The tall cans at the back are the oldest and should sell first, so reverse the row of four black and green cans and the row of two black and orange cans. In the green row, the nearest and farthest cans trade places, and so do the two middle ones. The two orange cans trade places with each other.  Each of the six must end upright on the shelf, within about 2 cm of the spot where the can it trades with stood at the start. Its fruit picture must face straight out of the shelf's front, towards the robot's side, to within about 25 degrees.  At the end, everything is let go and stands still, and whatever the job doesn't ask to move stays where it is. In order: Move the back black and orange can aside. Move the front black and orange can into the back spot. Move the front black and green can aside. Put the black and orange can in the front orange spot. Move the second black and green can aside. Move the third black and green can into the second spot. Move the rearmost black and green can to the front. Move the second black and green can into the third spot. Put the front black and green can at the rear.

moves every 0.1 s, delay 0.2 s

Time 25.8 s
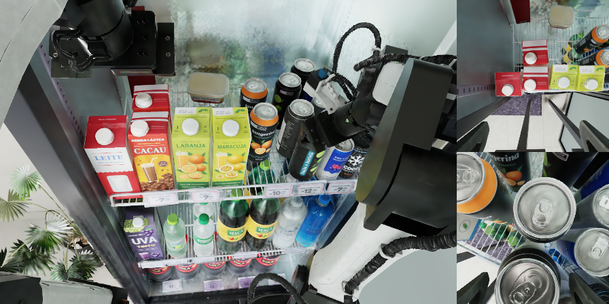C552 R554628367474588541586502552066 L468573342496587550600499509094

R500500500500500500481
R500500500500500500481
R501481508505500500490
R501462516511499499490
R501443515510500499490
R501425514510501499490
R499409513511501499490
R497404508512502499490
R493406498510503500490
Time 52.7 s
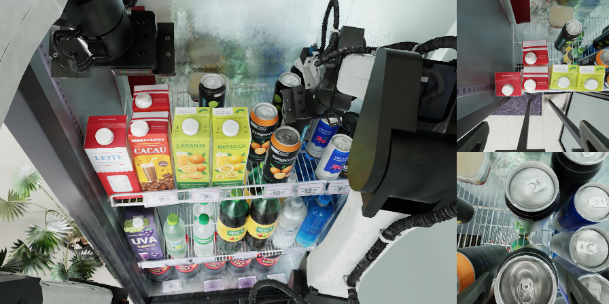C552 R548628384489584554598501519079 L468573342496587550600499509094

hold
hold
hold
hold
R500500499499500500468
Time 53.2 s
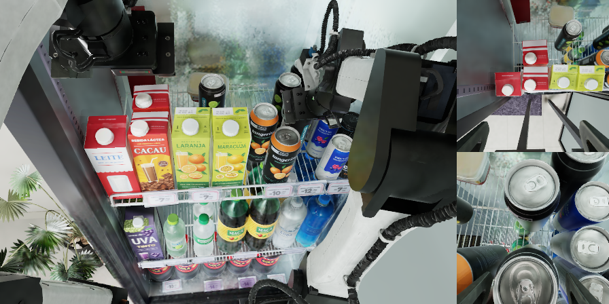C552 R548628384489583555598500519079 L468573342496587550600499509094

R500500499499500500468
R500500499500500500481
R501500499499500500481
R501500499499500500481
R501475510507500499490
R501450521514499499490
R501428519513500499490
R502406518513501499490
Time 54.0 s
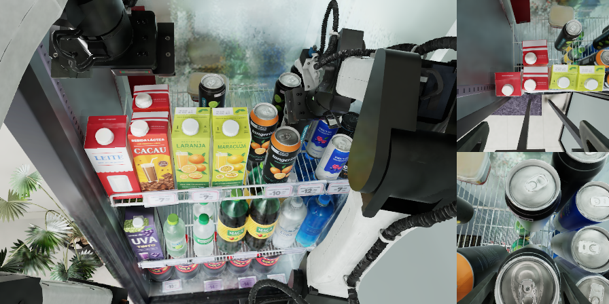C552 R548628384489583554598501519066 L468573342496587550600499509094

R501386518515503499490
R502376514516504499490
R501377505515506499490
R499381498512507499490
R495394495510507500490
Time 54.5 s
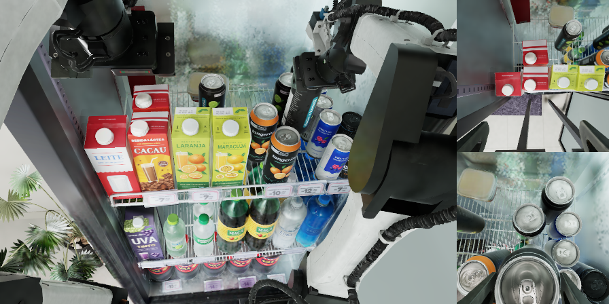C552 R550603389490582557599500516066 L468573342496587550600499509094

R492406496509507500490
R477432504508507501490
R465456511505508502490
R449476519503508502490
R441482525503509503490
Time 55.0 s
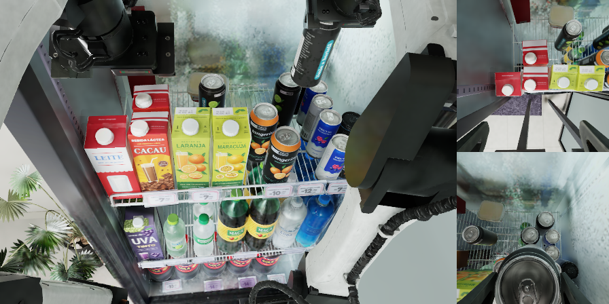C552 R544576390495579560599499510066 L468573342496587550600499509094

R451474527506510502490
R464464527509511502490
R484472521507511500490
R495485514503509499490
R503489505502508498490
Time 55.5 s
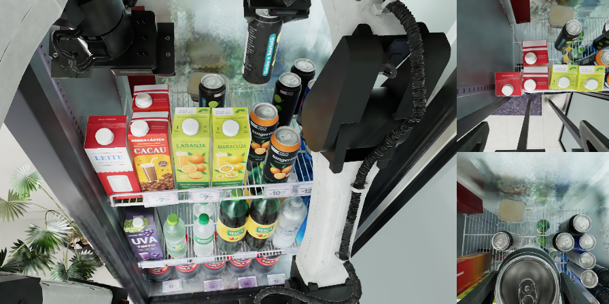C552 R520579399494584553600502509066 L468573342496587550600499509094

R506486502503506498490
R505476501507505499490
R504467503511504500490
R503465506513503501490
R502466506513503500490
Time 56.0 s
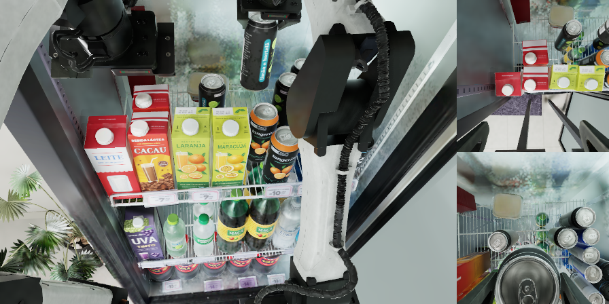C552 R521585399498589545600500504066 L468573342496587550600499509094

R502469506512502500490
R501473505510502501490
R500478503508501501490
R499484501506500501490
R499489500504499501490
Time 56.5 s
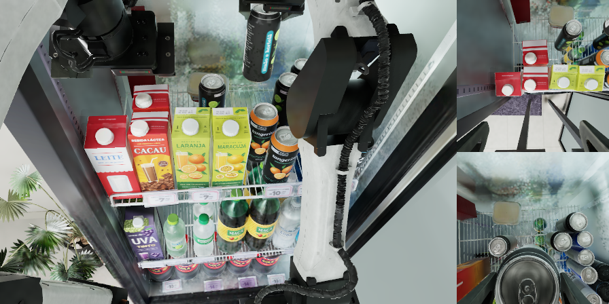C552 R522579401500585552600499501066 L468573342496587550600499509094

R499492499
R499497499
hold
R499504501
R499505500
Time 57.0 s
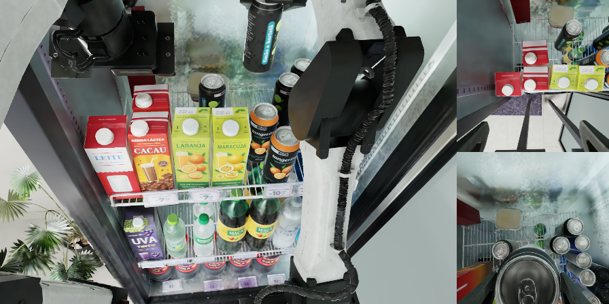C552 R522576400499583555600500501066 L468573342496587550600499509094

R499505500
R499505500
R499504500
R499503500
R499502500
R499502500
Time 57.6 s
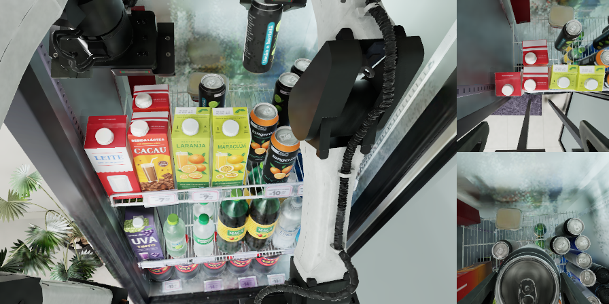C552 R522576400499584555600500501066 L468573342496587550600499509094

hold
R499509500
R499517500
R500530500
R500535501
R499543505505500501490
R498548509507500501490
R498553513508500501490
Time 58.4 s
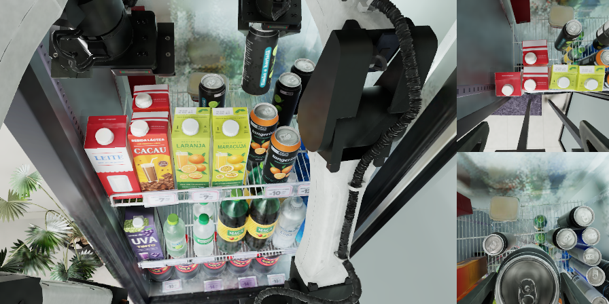C552 R522593397500587548600499501066 L468573342496587550600499509094

R498556513508500501490
R498548512507500501490
R498538512507500501490
R498522512507500501490
R498517512506500501490
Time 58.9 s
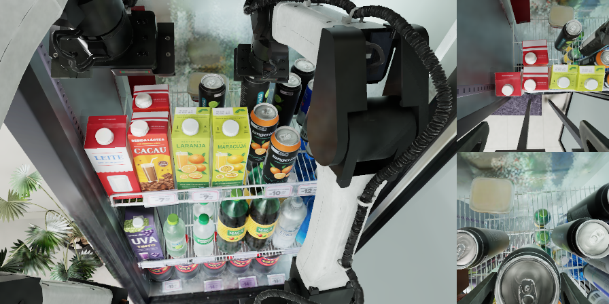C552 R522619397500587550600499501066 L468573342496587550600499509094

R498514510505500500490
R499515508504500500490
R499516506
R500516504
R500511505
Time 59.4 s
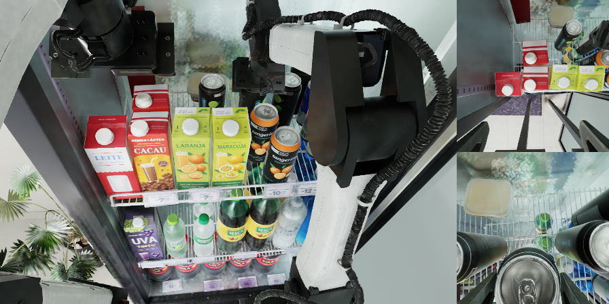C552 R522625398499584555600500501066 L468573342496587550600499509094

R500509505
R500509504
R500509503
R500510502
R500510501
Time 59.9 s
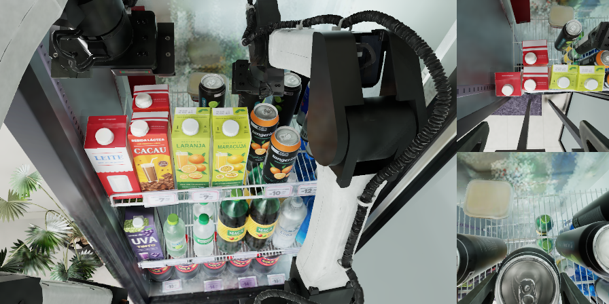C552 R522625399499583556600501501066 L468573342496587550600499509094

R500510501
R500509500
R501505500
hold
hold
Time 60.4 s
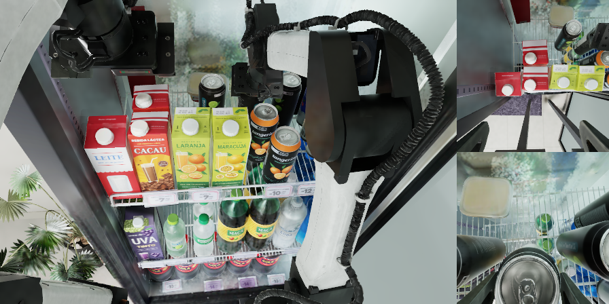C552 R522628399499584555600500501066 L468573342496587550600499509094

hold
R500501500
R501504500
R500504500500500500515
R501504500500501500515
R501504499499501500512
R502509492495501499500
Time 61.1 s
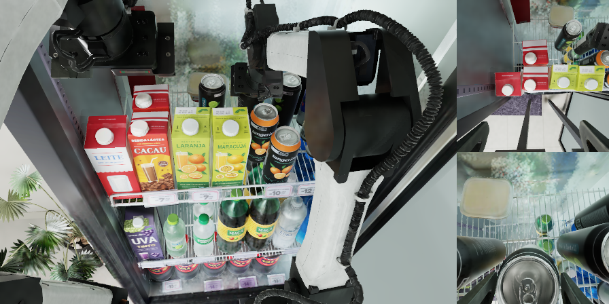C552 R521626402498581559600501502079 L468573342496587550600499509094

R503512488493501498500
R503513487492501498500
R504507484490500498500
R504500481489500498500
R505485484490502499506
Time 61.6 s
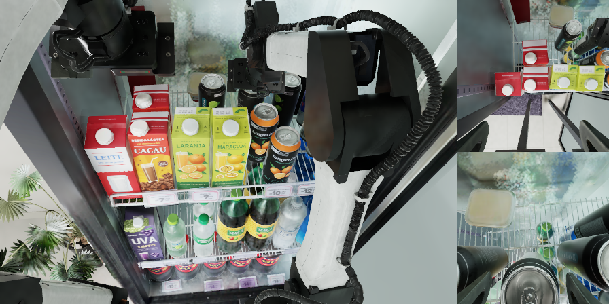C552 R521626402498581559600501502079 L468573342496587550600499509094

R506472489492504499506
R518470496491516500500
R530475499489529501500
R544491501485539503500
R554513499480545504500
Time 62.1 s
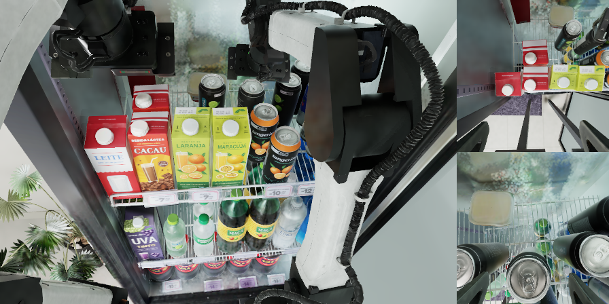C552 R522612404503582557600501493085 L468573342496587550600499509094

R560529494479542504500
R558530490480536503500
R544524486484525502500
R532517488488516501500
R520514486490510500500
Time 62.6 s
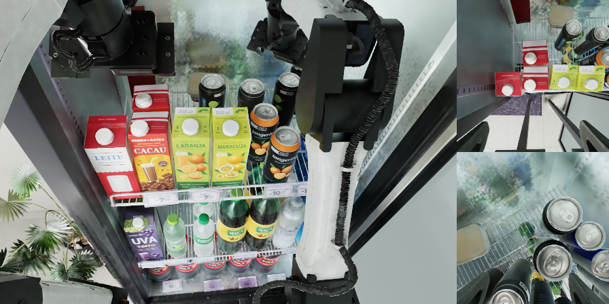C552 R540613411520589542588503452085 L468573342496587550600499509094

R513514487491507500500
R510515487492505500500
R509515488493505500500
R509515489493504500500
R509515489493504500500
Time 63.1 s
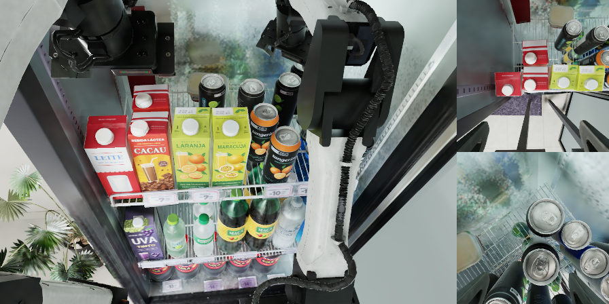C552 R542613410521589539585503448085 L468573342496587550600499509094

R509514489493504499500
R507512491494503499500
R503508494496501500500
R500504497
hold
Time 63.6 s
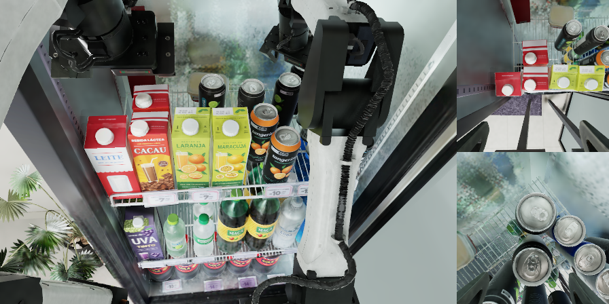C552 R544616408523591533583499444085 L468573342496587550600499509094

hold
hold
R500509500
R501516500
R500525501
R500526506504500500500
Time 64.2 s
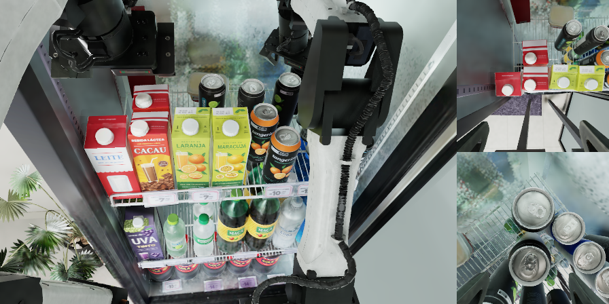C552 R545620406523593530583497444085 L468573342496587550600499509094

R499518510506499500500
R498508514508499500500
R499497515508500500500
R499493513507500500500
R499492511506499500500
